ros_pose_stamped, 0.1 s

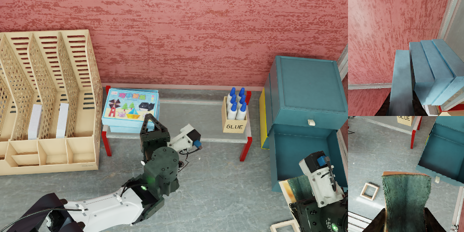R 222 -288 282, 53 18 -83, 32 -95 -1, 48. L 459 43 222, 96 27 -1, -2 2 -100, 25. Camera -22 -14 925, 58 -1 -82, 2 -100 2
right_pose: {position: {x: 0.2223, y: -0.2883, z: 0.2823}, orientation: {x: -0.944, y: -0.155, z: -0.287, w: 0.050}}
right_gripper: {position: 0.0475}
left_pose: {position: {x: 0.4591, y: 0.0433, z: 0.2216}, orientation: {x: -0.562, y: 0.437, z: -0.414, w: 0.567}}
left_gripper: {position: 0.0252}

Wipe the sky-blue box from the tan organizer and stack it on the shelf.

right_pose: {position: {x: 0.2223, y: -0.2882, z: 0.2823}, orientation: {x: -0.944, y: -0.155, z: -0.287, w: 0.050}}
right_gripper: {position: 0.0420}
left_pose: {position: {x: 0.4589, y: 0.0432, z: 0.2109}, orientation: {x: -0.559, y: 0.439, z: -0.419, w: 0.566}}
left_gripper: {position: 0.0618}
